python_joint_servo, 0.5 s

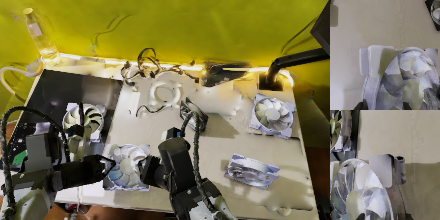R joints 48 103 58 -1 -16 43, 271 151 75, 23 68 -69, 28 -73 -62, 38. L joints 35 58 25 -31 39 -5, 230 251 74, 64 -33 -70, 29 -74 61, 38. Camera 71 11 754, 48 21 -85, 41 -91 0
right.servo_j([0.833, 1.805, 1.011, -0.018, -0.287, 0.755])
right.gripper.move(0.038)
left.servo_j([0.607, 1.015, 0.429, -0.539, 0.686, -0.094])
left.gripper.move(0.038)

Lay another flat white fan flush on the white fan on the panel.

right.servo_j([0.915, 1.933, 1.358, -0.167, -0.287, 0.817])
left.servo_j([0.792, 1.290, 0.736, -0.788, 0.831, 0.182])
